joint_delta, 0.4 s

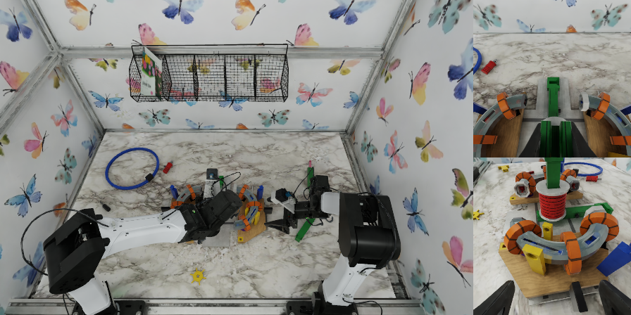R joints -4 102 45 -22 -63 -77, 296 -173 74, 16 89 -43, 99 -17 1, 90. L joints -59 99 64 -13 -47 -41, 322 9 155, 86 0 -51, -1 -100 0, 26. Camera -122 -60 883, 63 0 -78, 0 -100 0

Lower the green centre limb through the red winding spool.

R500500500500500500501 L500512481532498498474
